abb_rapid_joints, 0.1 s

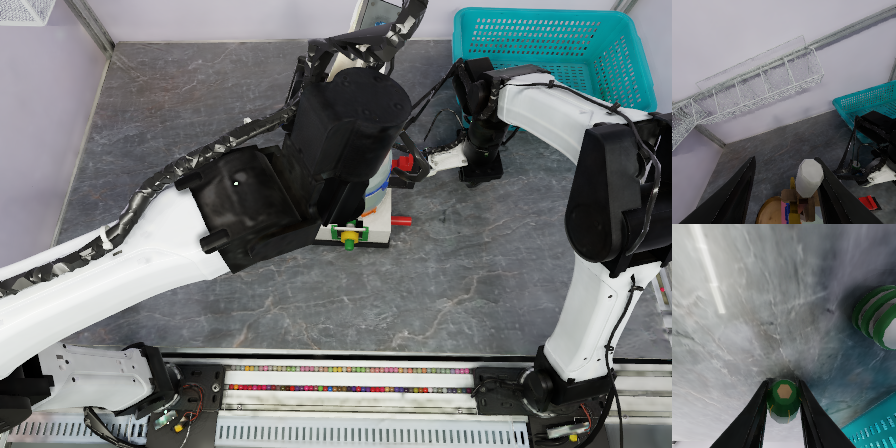R joints 12 121 88 -58 7 -81, 386 -239 15, 1 -11 -99, 100 4 0, 29. L joints -61 88 84 -16 -57 3, 330 6 358, 98 -4 -20, -11 -93 -34, 60. Camera 5 -2 693, 38 3 -92, 1 -100 -3
T_ROB_R: MoveAbsJ [12.4,121.2,88.3,-58.5,6.7,-80.6], vmax, fine, tool0;
T_ROB_R: g_MoveTo 29.4;
T_ROB_L: MoveAbsJ [-60.6,88.3,84.3,-16.2,-57.0,2.9], vmax, fine, tool0;
T_ROB_L: g_MoveTo 60.1;

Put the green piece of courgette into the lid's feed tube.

T_ROB_R: MoveAbsJ [12.5,118.7,92.2,-65.0,6.8,-80.5], vmax, fine, tool0;
T_ROB_R: g_MoveTo 21.6;
